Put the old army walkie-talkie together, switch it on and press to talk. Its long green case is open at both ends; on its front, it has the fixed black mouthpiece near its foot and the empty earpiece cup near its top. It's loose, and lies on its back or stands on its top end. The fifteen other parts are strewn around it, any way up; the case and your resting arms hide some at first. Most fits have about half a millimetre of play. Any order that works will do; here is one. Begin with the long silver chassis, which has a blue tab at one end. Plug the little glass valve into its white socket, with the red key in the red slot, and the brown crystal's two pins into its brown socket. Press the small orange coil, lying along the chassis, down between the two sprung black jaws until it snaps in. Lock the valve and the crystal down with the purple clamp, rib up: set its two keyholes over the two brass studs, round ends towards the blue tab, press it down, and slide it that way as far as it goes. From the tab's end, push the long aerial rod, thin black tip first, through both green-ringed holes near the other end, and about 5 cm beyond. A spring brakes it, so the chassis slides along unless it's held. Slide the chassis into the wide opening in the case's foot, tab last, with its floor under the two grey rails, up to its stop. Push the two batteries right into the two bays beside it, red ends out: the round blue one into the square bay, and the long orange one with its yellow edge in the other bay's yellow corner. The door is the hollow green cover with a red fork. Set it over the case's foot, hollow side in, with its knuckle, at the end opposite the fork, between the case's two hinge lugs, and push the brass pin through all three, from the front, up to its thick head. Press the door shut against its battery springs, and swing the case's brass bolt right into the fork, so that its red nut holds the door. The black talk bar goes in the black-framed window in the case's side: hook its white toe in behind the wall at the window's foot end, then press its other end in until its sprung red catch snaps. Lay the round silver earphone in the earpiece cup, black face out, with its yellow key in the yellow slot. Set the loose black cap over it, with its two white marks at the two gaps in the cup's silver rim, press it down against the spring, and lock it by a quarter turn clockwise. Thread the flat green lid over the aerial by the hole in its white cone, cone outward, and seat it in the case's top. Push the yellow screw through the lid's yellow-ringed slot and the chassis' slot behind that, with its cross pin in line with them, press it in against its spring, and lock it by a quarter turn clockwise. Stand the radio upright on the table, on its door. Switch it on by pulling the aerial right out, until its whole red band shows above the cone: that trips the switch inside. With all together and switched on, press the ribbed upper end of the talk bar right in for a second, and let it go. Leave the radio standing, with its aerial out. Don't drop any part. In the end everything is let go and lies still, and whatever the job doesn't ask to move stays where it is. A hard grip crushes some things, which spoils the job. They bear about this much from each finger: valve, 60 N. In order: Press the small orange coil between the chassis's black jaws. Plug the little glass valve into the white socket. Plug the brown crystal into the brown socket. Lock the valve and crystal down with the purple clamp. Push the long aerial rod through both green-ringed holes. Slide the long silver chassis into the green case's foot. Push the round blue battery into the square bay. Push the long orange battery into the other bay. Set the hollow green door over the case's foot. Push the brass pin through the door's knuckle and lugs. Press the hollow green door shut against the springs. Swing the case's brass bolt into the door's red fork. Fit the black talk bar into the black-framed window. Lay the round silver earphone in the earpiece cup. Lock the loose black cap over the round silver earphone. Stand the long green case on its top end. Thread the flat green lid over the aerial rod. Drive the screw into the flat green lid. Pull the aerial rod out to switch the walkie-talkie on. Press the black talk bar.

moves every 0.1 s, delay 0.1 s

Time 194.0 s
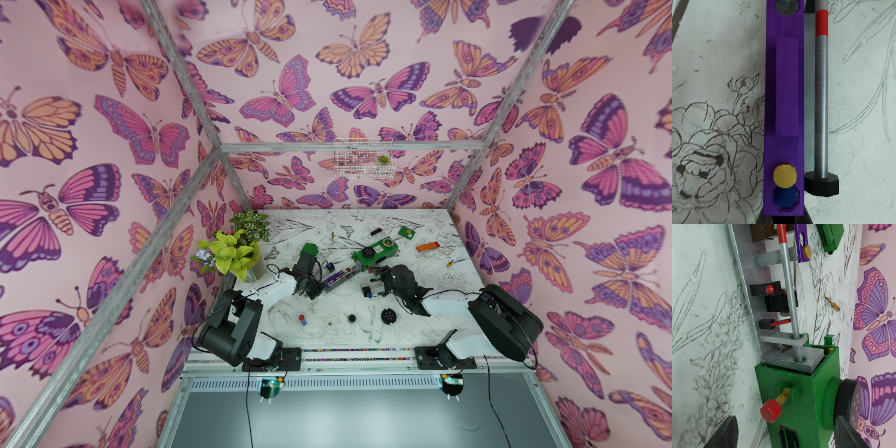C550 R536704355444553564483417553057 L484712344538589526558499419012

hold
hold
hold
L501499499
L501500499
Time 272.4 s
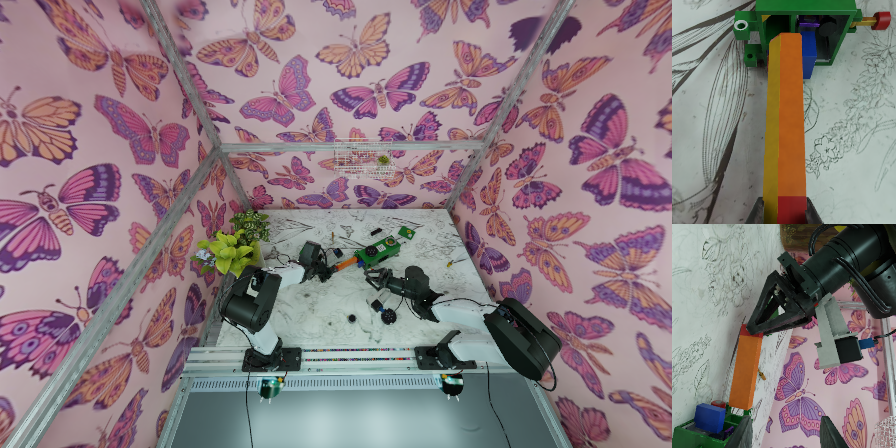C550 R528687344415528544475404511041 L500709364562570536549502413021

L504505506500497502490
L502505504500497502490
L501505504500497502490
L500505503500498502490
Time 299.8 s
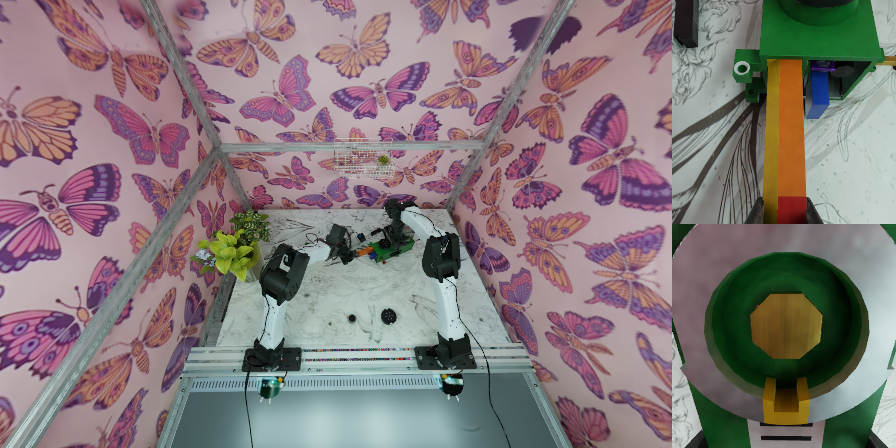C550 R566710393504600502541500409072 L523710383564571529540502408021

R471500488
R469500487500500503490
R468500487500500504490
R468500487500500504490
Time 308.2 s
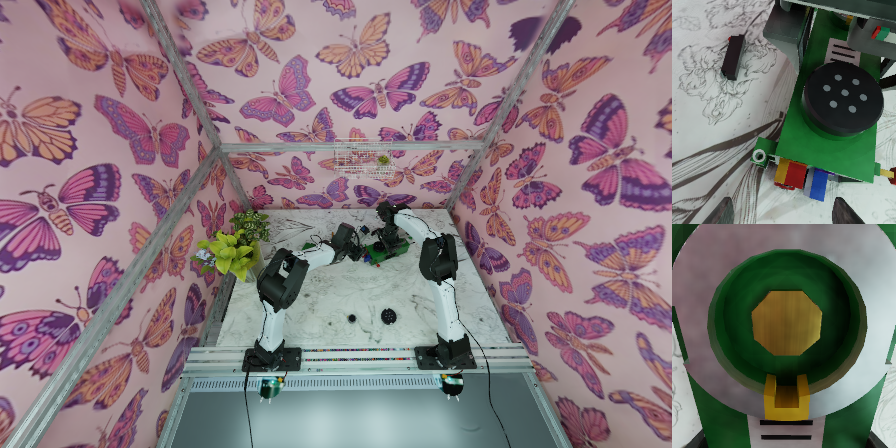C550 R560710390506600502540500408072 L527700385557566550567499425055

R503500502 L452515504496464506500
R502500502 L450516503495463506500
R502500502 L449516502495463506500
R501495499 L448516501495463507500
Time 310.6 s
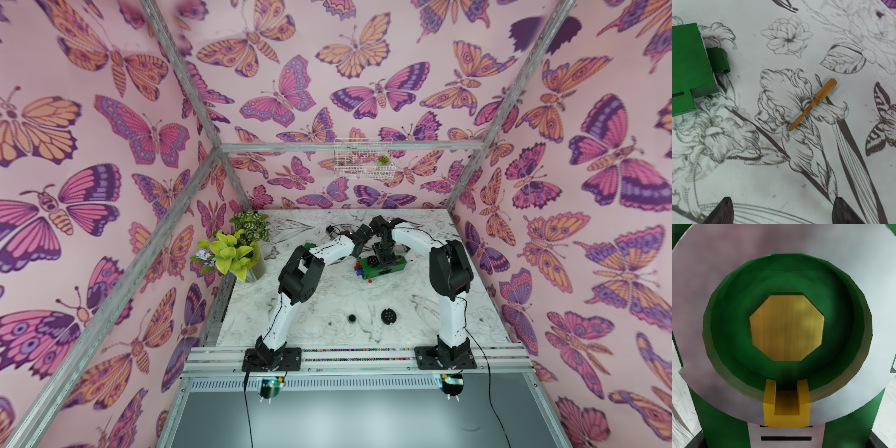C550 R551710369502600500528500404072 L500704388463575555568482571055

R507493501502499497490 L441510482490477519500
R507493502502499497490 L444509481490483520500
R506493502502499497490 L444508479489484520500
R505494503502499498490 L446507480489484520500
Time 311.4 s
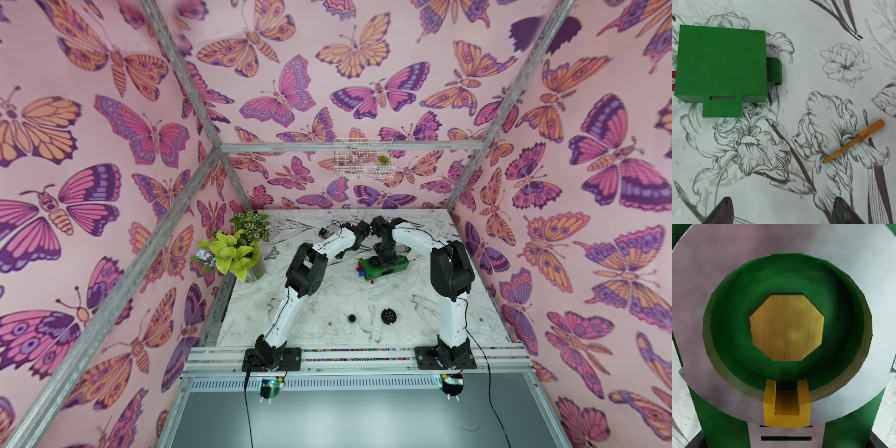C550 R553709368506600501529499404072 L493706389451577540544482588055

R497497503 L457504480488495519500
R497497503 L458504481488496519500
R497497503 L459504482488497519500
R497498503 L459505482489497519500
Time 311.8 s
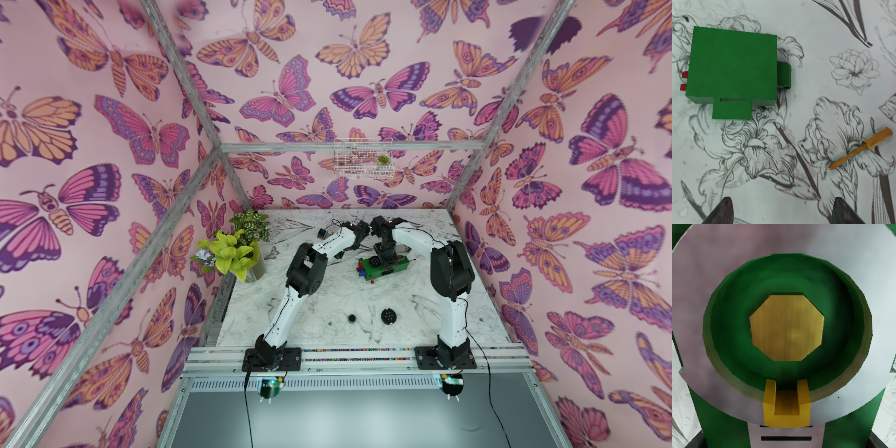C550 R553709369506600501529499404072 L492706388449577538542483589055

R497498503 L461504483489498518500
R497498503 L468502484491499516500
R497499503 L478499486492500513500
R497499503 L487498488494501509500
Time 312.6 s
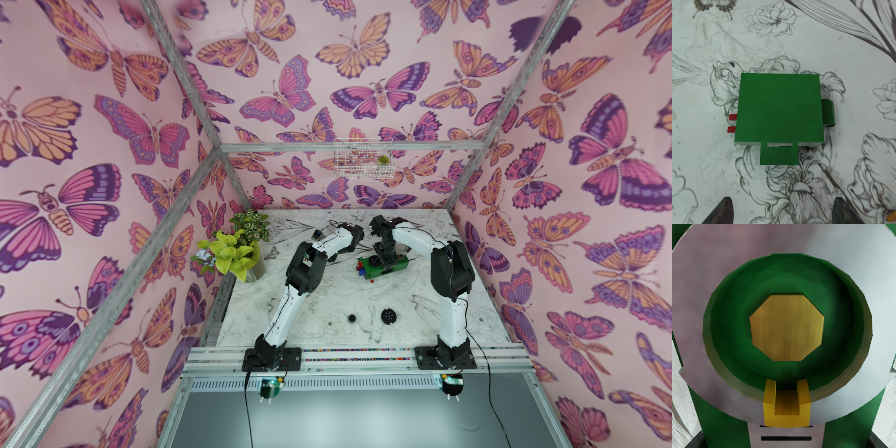C550 R553709369506600502529500404072 L482707384436571530541499591055

L502499500
L502499501
L503499502
L503499502
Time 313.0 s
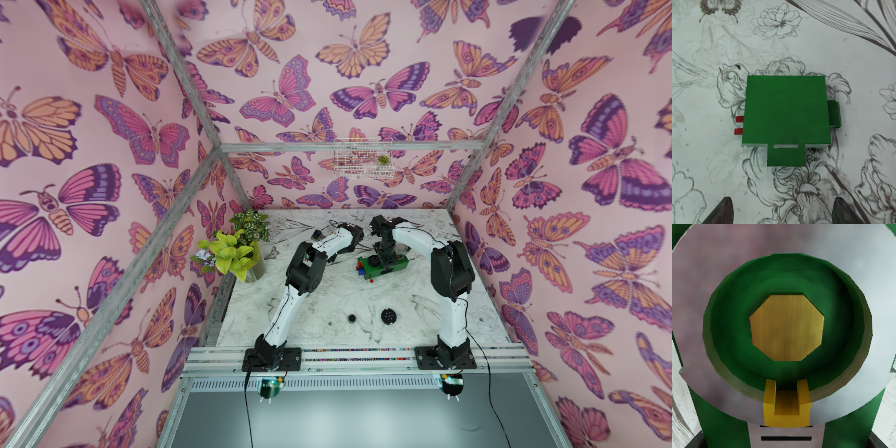C550 R553709369505600502529500404072 L482707384436571529541500591056

L503499502
L502500501
hold
hold
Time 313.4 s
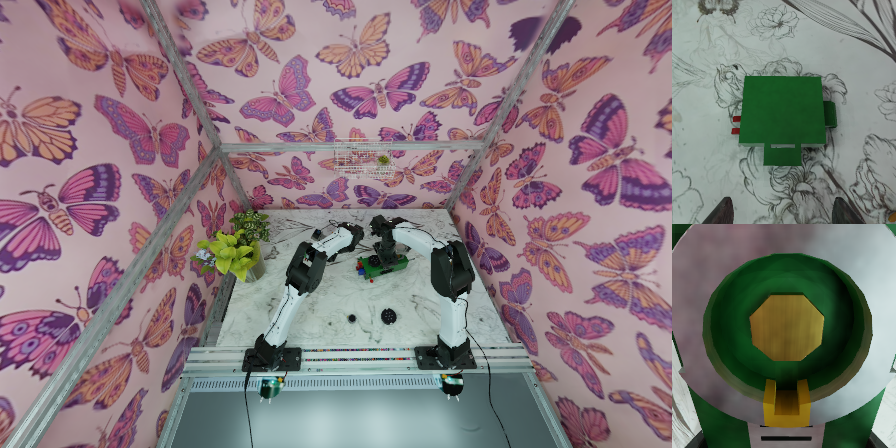C550 R553709369505600502529501404072 L482707384436571530541499591056

hold
R500503500
R499505500499500501490
R498507500499501502490
R497509499498501503490
R499509499
R500509498
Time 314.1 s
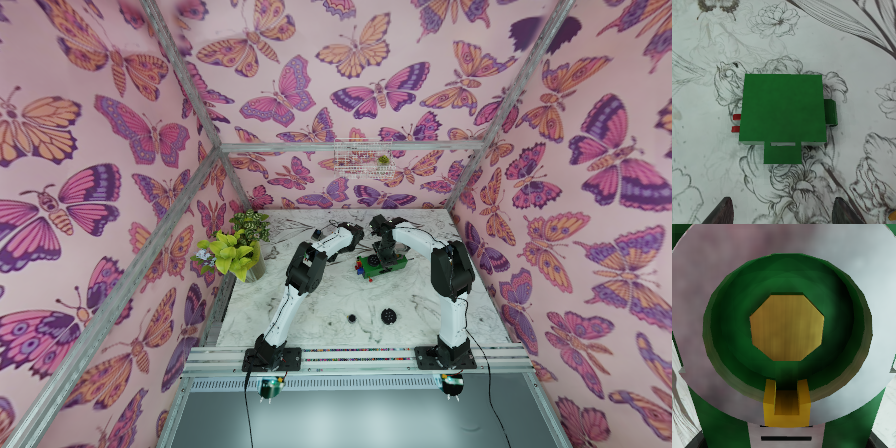C550 R551709370502600503529502404072 L482707384437571530541499591056

R502509497
R503509497
R503508497
R503509497
R503508497
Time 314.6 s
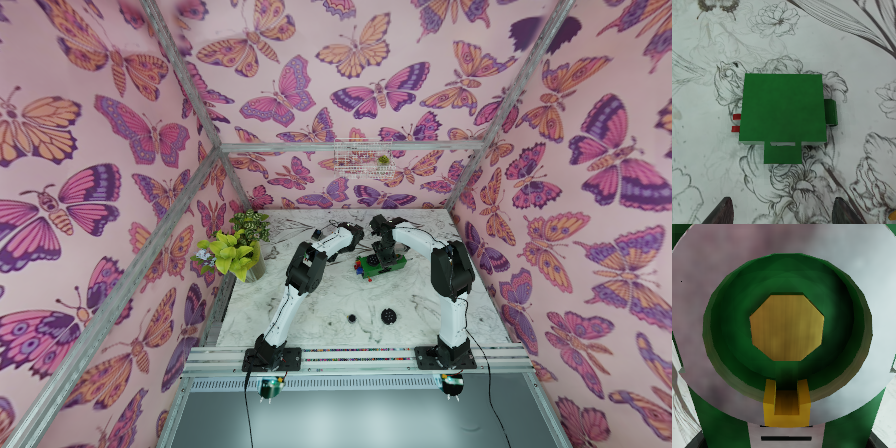C550 R551709370501600503529502404072 L482707384437571530541499591056

R503507497
R502506498
R501505499
R501504499
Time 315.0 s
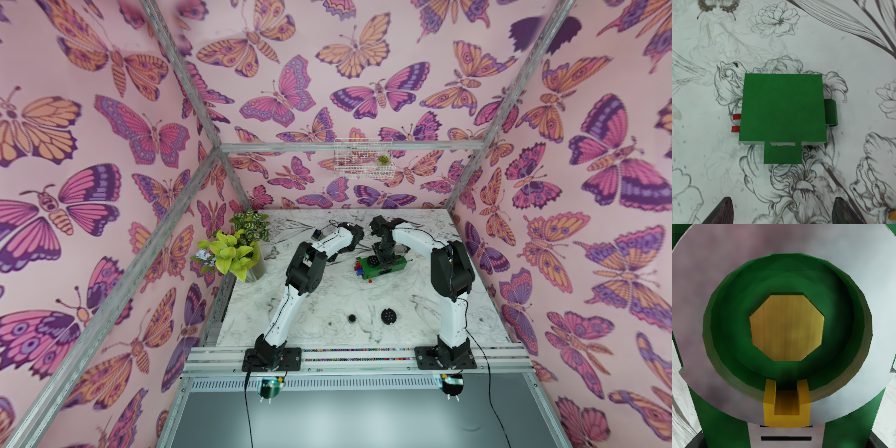C550 R551710369502600502529501404072 L482707384437571530541499591056

R501504500
R501504499
R501504499
R501504499
R501503500
R501503500
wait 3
R498501499500500500521 L501500500
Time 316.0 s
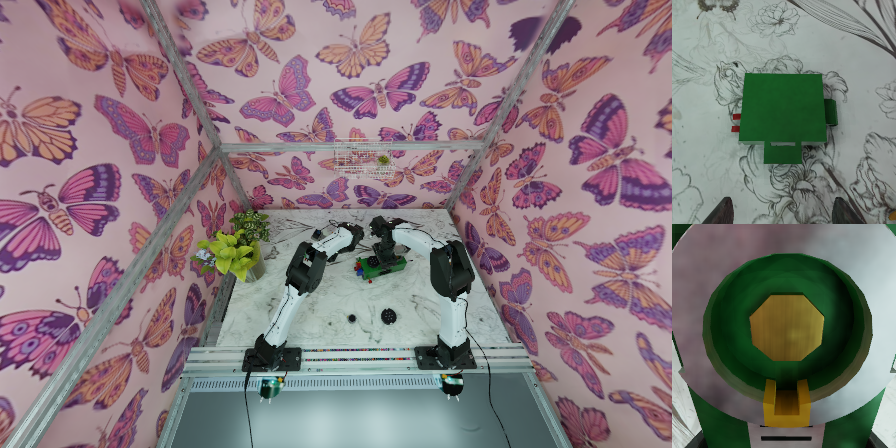C550 R551710369502600501529501404072 L482707384437571530541499591056

R496501499500500501521 L502501500501501500500
R496501499500500501519 L502501500
R497501498
R498501498
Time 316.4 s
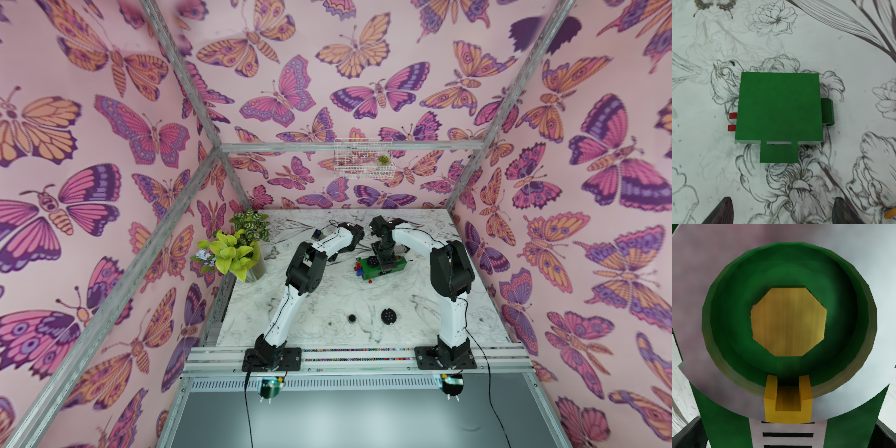C550 R550710369500600501529501404091 L483707385437572530541497591056

R499501498 L499500498
R500491497 L499500497
R500483497 L499500497
R501477496 L499500497
R502481495 L500499499
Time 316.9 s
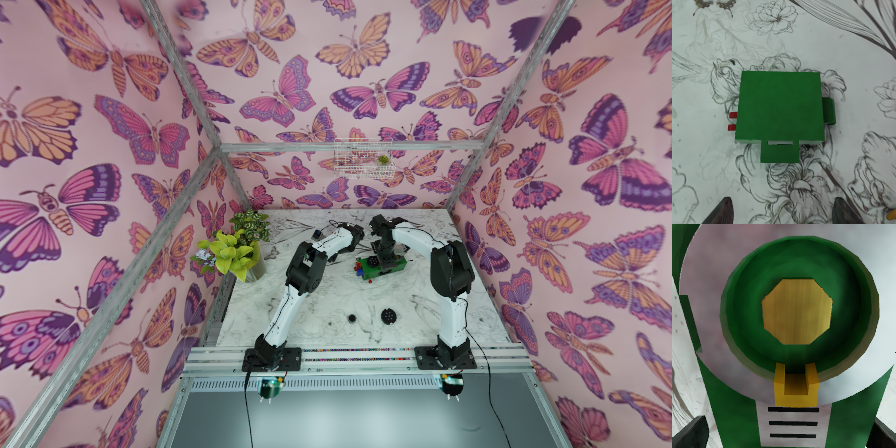C550 R550707370500600502529502404091 L483708384437571530541498591056

R503483492 L500497500
R503484492498500498500 L500497500
R503484493 L500497500
R503484494 L500497501
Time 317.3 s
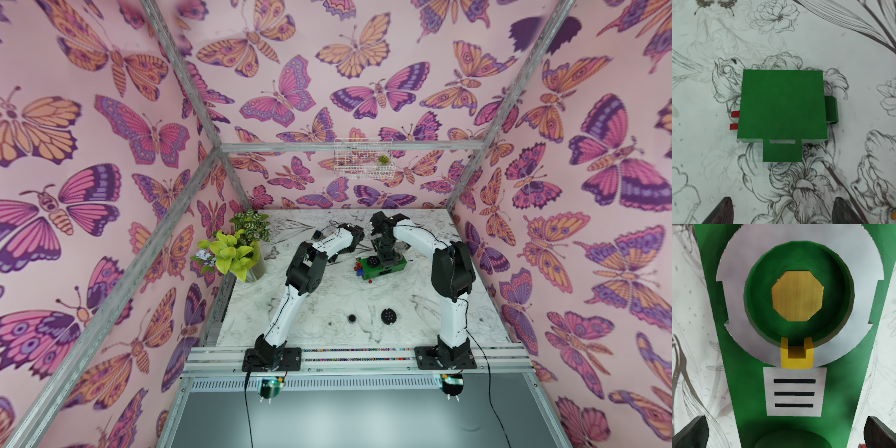C550 R550703370500600502528502404091 L483708384437571530541499591056

R503485493 L500497501
R503485493 L500497501
R502485494 L500497501
R503487494 L500497501
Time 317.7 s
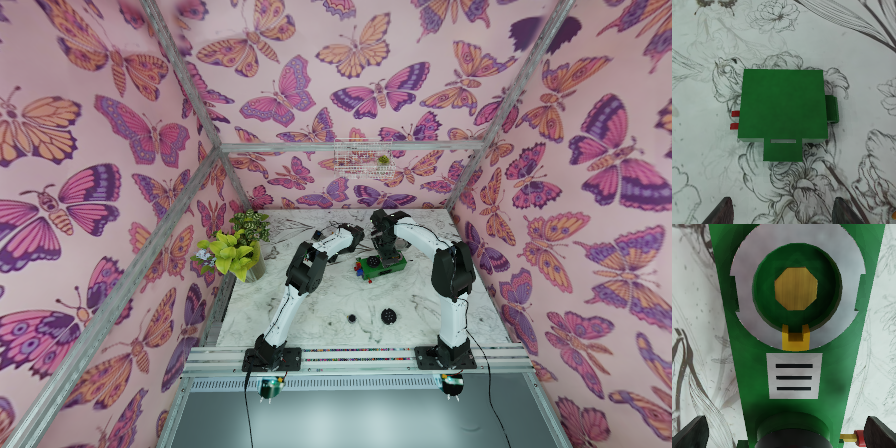C550 R550701370500600501528501404091 L483708384437571530541499591056

R503490494 L500497501
R503492494 L500497501
R502493494 L500497501
R502494495 L500497501
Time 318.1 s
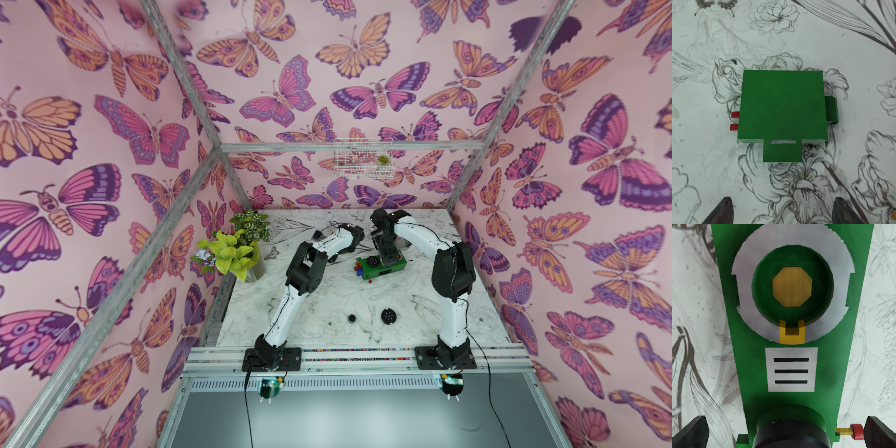C550 R550700370500600501528501404091 L483708384437571530541498591056

R502494496 L500497500
R502493496 L500498500
R502494496 L500498500
R502496498 L500498500
R501499499 L500498500
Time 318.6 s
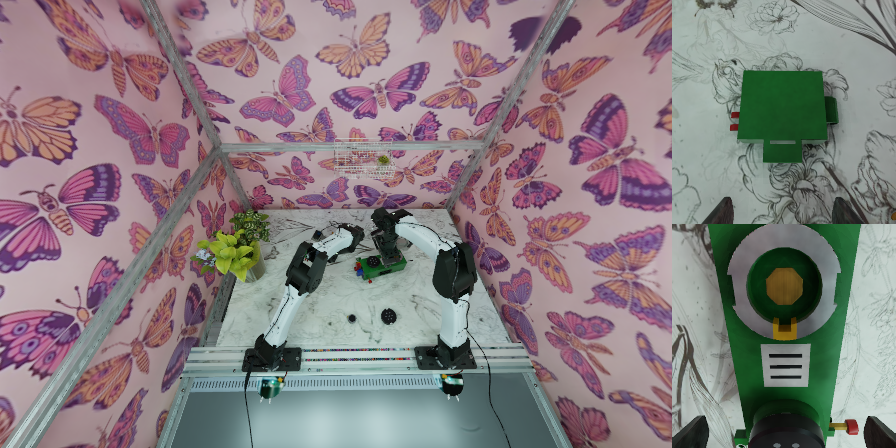C550 R551698369500600501528501404091 L483708384436571530541498591056

L500498500
hold
hold
hold
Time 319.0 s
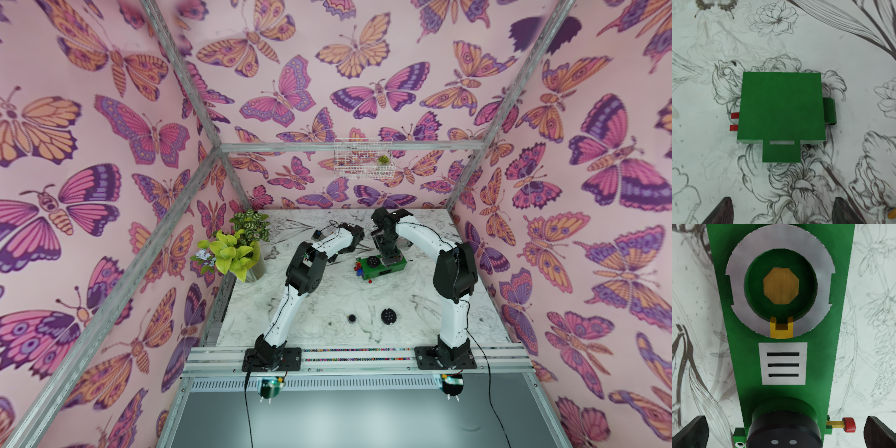C550 R551698369500600501528501404091 L483707384437571531541498591056

hold
hold
L493508503
L487513506
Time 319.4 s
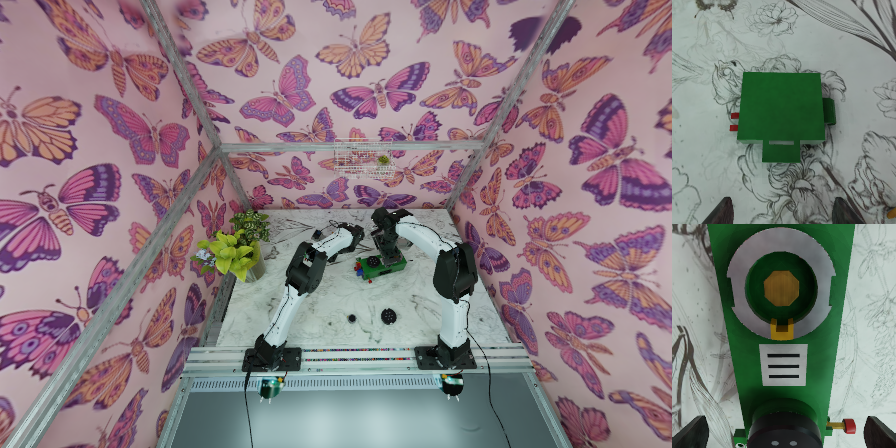C550 R551698369501600501528501404091 L483708384437571531542498591056

L486513507
L485512510
L487510511
L489509509
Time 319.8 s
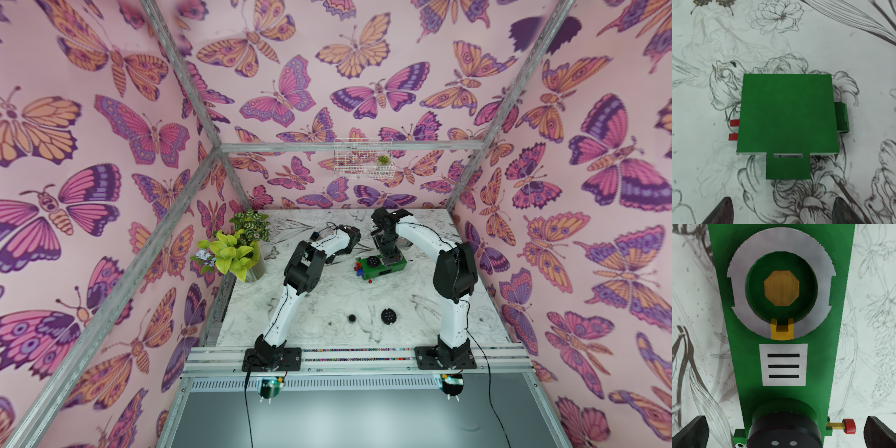C550 R551698369501600501528501404091 L479712385436571530541499591056

L492507508
L493506507
L492505507
L491505507
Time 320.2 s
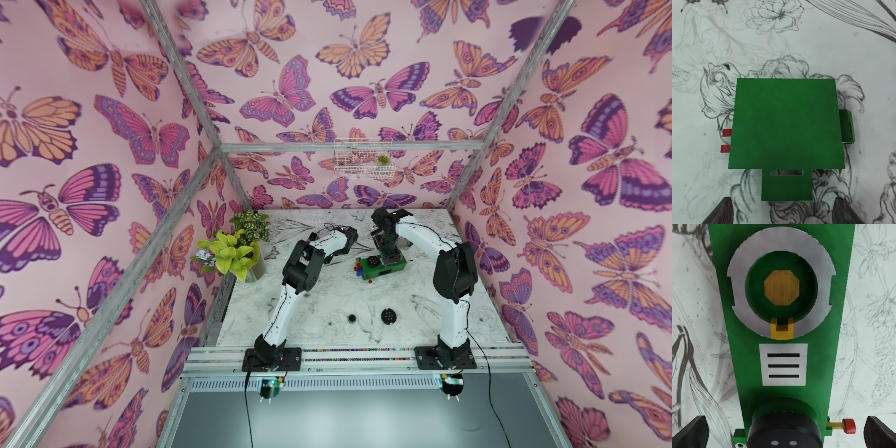C550 R551698369501600501528501404091 L477715386437571531542498591056

L491505507
L492504507
L494504505
L495502504
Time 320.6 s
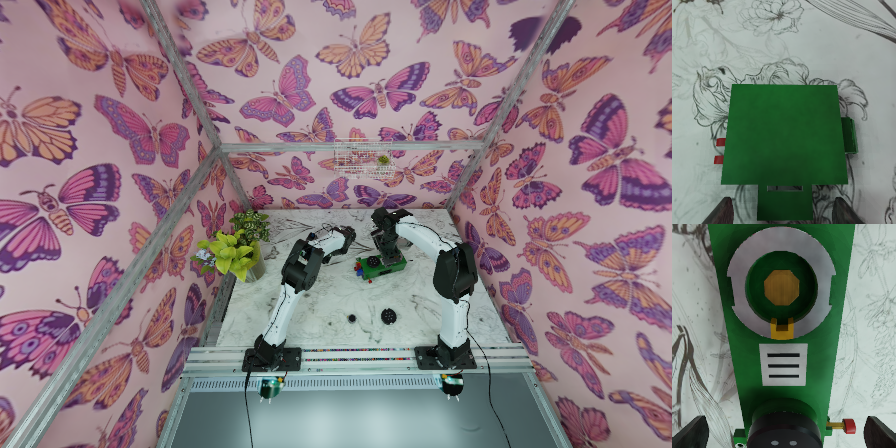C550 R551698369501600501528501404091 L476716387437571531542498591056

L496502503
L496501502
L496501502
L496501502
L496501502
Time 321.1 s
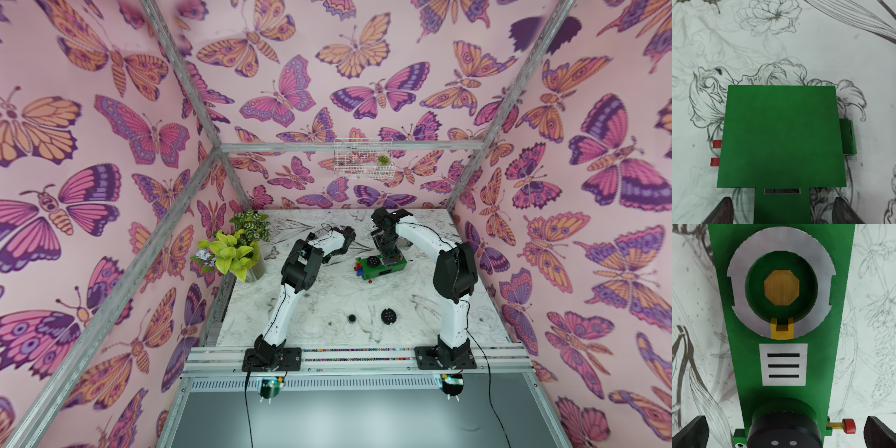C550 R551698369501600501528501404091 L475716388437571531542498591056

L497501501
hold
hold
hold
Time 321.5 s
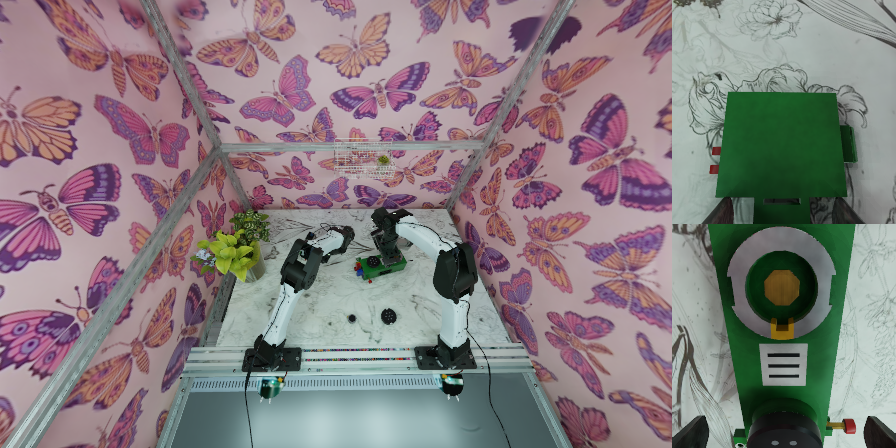C550 R551698369501600501528501404091 L474716388437571531542498591056

L501501499499500501460
L502501498499500501460
L502501498499500501463
L501501498499500501471
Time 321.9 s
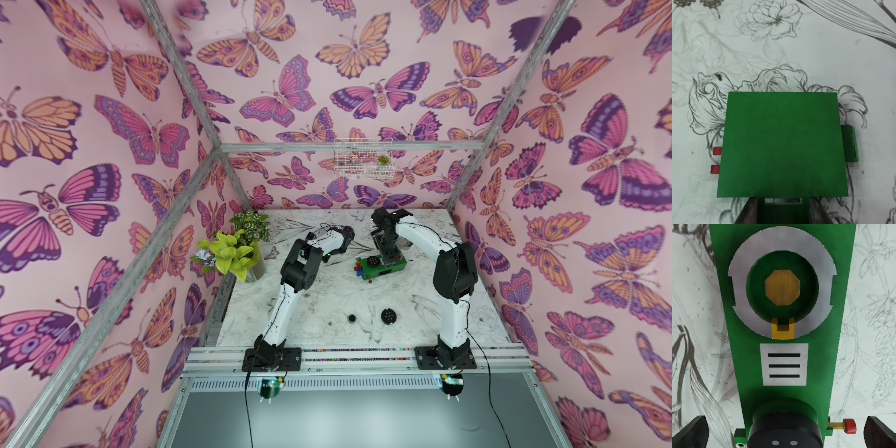C550 R551698369501600501528501404091 L474716388437571531542498591029

L500501498499500501471
L500501498499500501471
hold
hold
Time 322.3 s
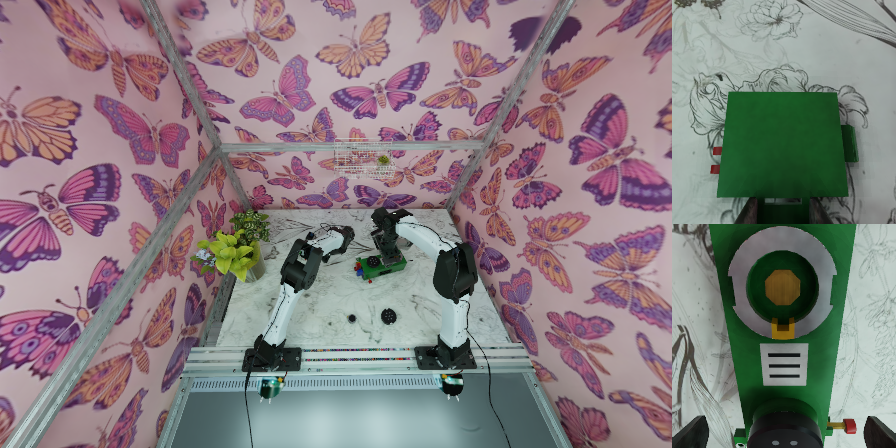C550 R551698369501600501528501404091 L474716388437571530542498591029

hold
hold
hold
L501501501
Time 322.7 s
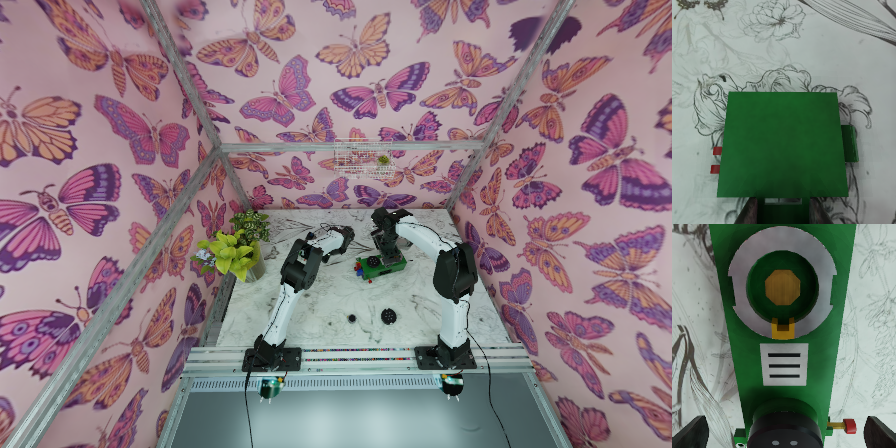C550 R551698369501600501528501404091 L474716387436571530542499591029

L502490499499500497490
L502479496497500494490
L506473492494500488490
L511468489493499482490
L516465487492500477490
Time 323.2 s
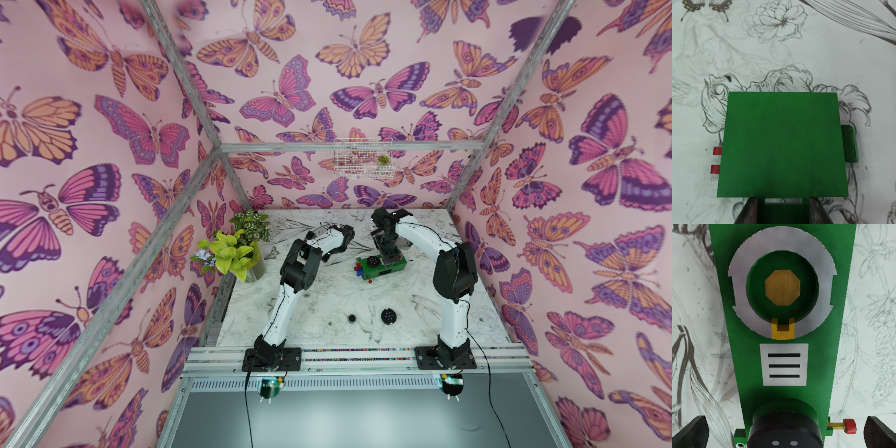C550 R551698369501600501528501404091 L475713386439574528542501591029

L518466485490500474490
L519472482488500473490
L520477481487501472490
L522481479486501471490
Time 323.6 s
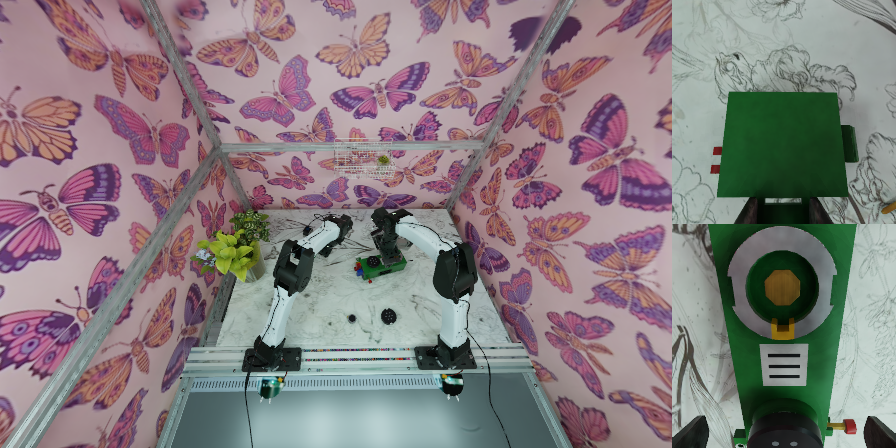C550 R551698369501600501528501404091 L479703383457588520540498591029

L523482479486501470490
L525483480487501470490
L526484481488501470490
L527484481489501469490
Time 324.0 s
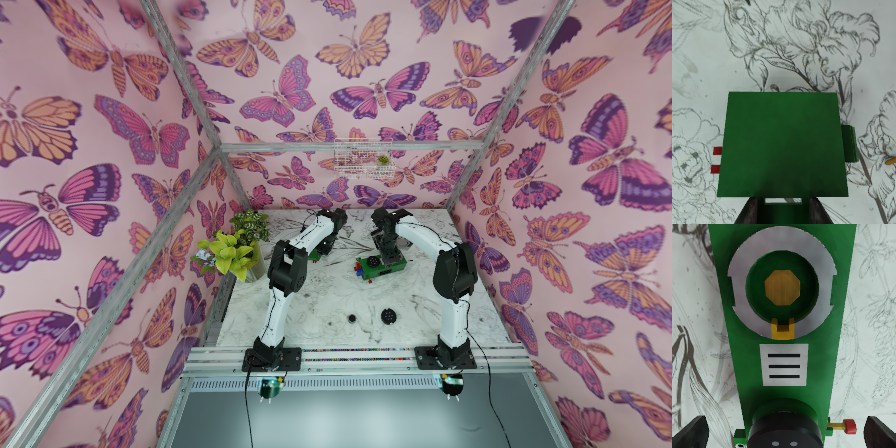C550 R551698369501600501528501404091 L484701378479597507539502592029

L529484483490501468490
L529483483490501467490
L529484481490502468490
L529486480489502468490
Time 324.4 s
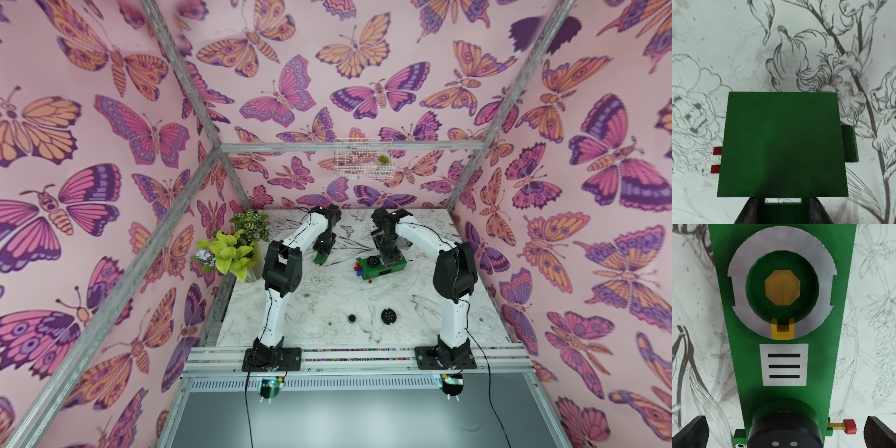C550 R551698369501600501528501404091 L489698375504600498539501592029

L529486480489502468490
L529485482490501468490
L529483483490501467490
L530480484491501467490
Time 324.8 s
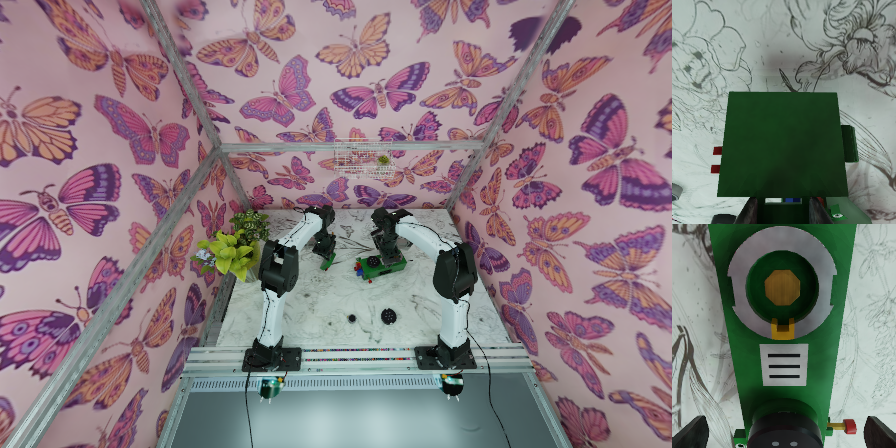C550 R551698369501600501528501404091 L493698370526595485538504592029

L531479485492501466490
L530482485493500467490
L529484487493500467490
L529490490495500470490
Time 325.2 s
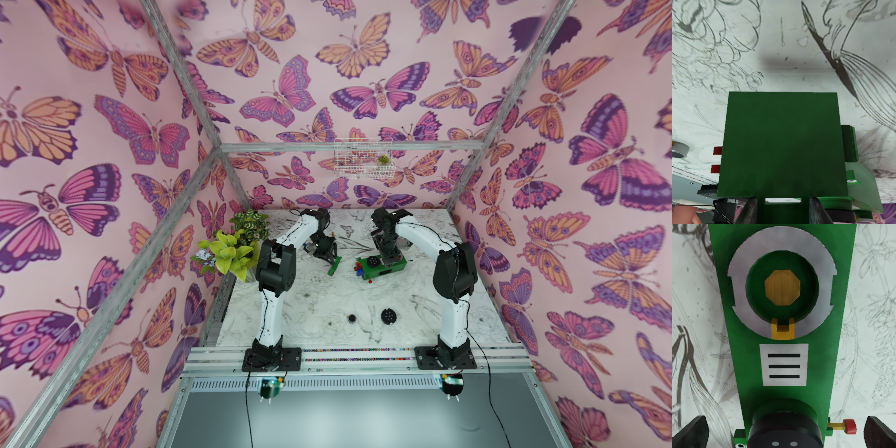C550 R551698369501600501528501404091 L498699365544586476539506592029

L529495494497500473490
L524495497499500479490
L521497501500500483490
L519500502500500485490
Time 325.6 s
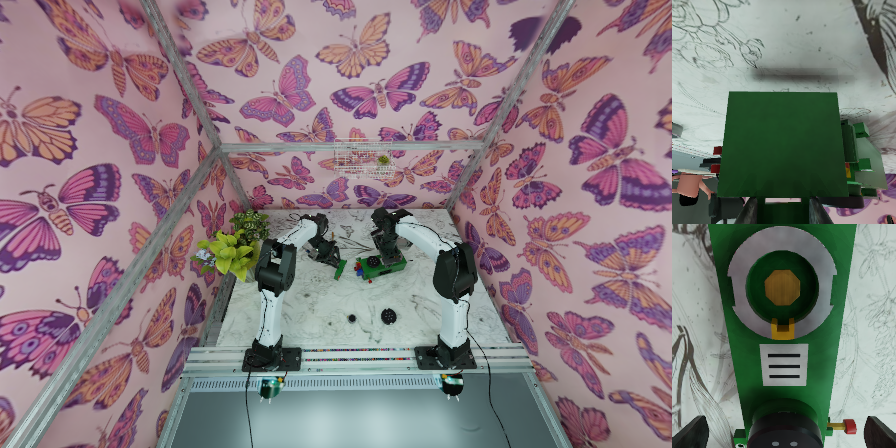C550 R551698369501600501528501404091 L503700363558577473539503592029

L518504501499500487490
L516507499498500489490
L515506499498500490490
L516505498497500490490
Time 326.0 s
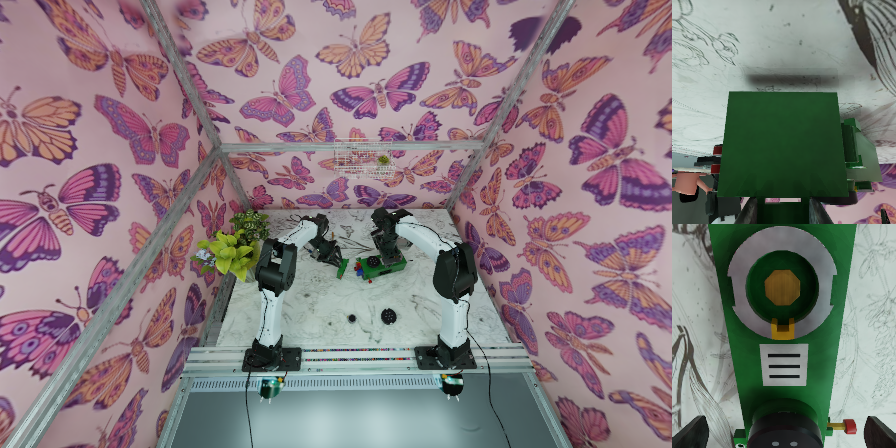C550 R551698369501600501528501404091 L504702364561575474539500592029

L518503498497500491490
L519503498497500491490
L520502499497500491490
L517500499497500491490
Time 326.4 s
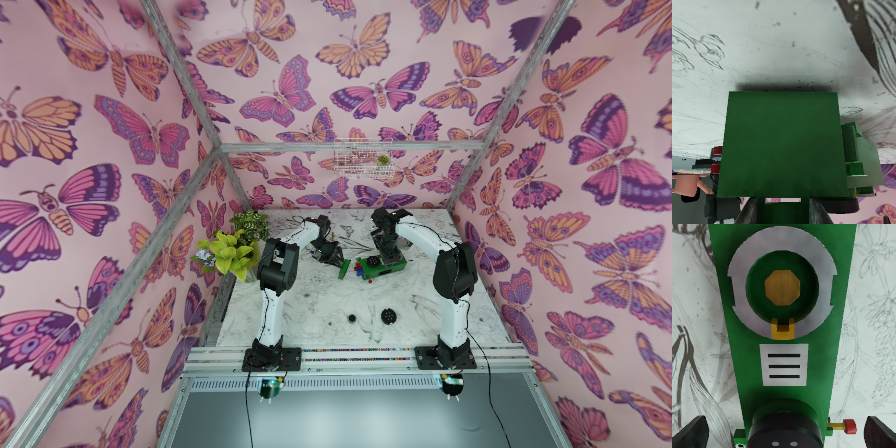C550 R551698369501600501528501404091 L507704364561575474540500592029

L514498500497499492490
L512496500497499492490
L511496500498499492490
L511496500498499492490
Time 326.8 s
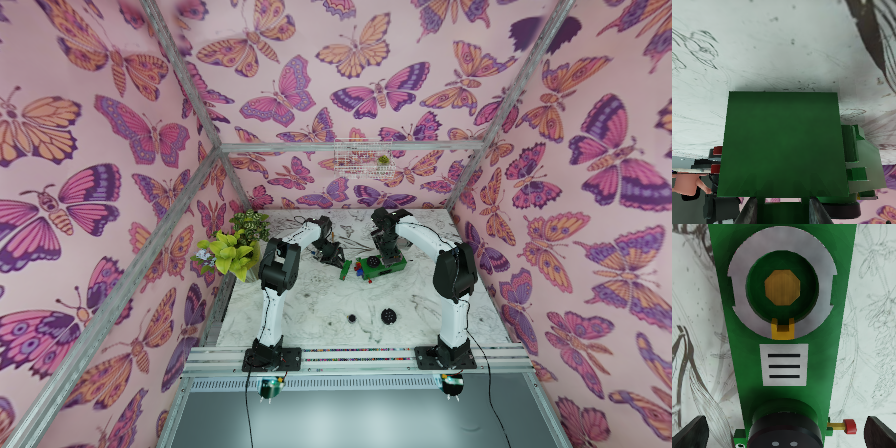C550 R551698369501600501528501404091 L507704364561575473540500592029

L511496500498499492490
L510496499498500492490
L508497498497500494490
L505498498498500496490
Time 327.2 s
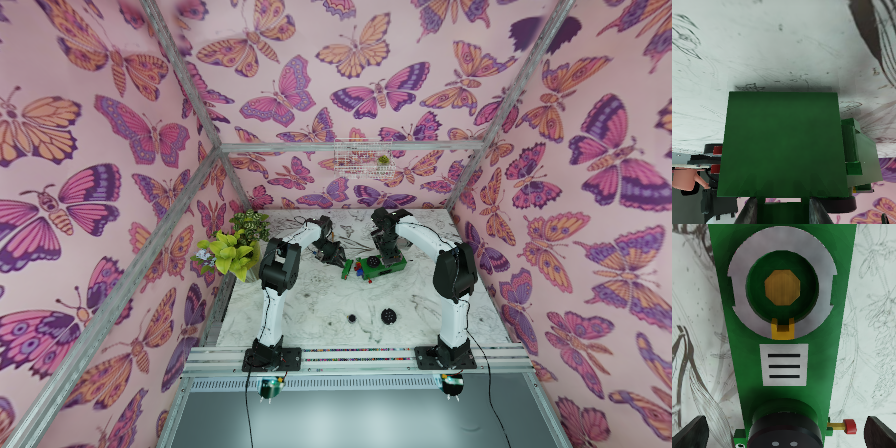C550 R551698369501600501528501404091 L509704365564572474539499592029

L503498498
L501499499
hold
hold
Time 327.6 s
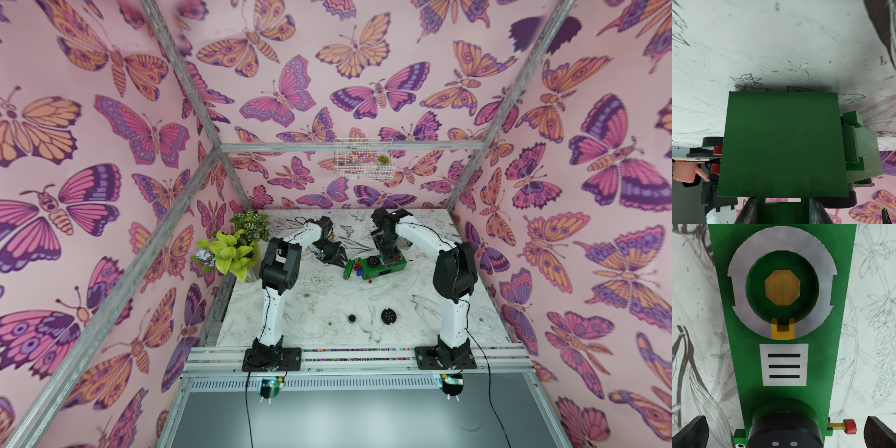C550 R551698369501600501528501404091 L510704365567569473539499592029

hold
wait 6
L495501500
L491502499500499501490
L490502499
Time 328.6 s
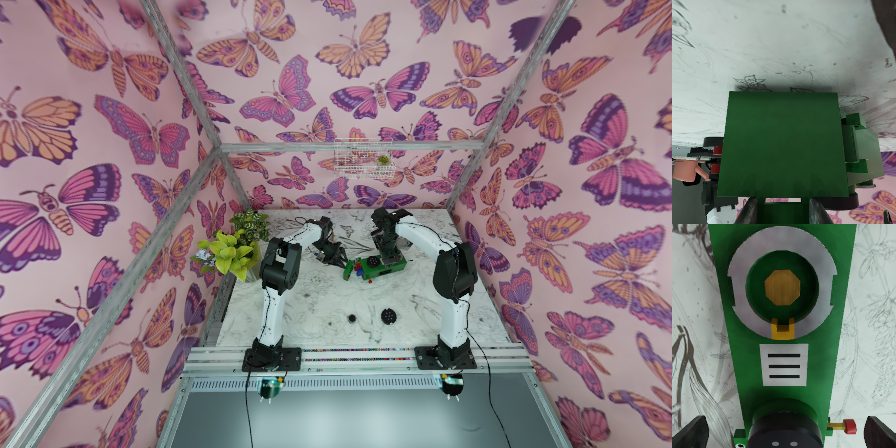C550 R551698369501600501528501404092 L510704364566569472539500592029

L496500502
L500498503
L501498504
L504498505
L506498506
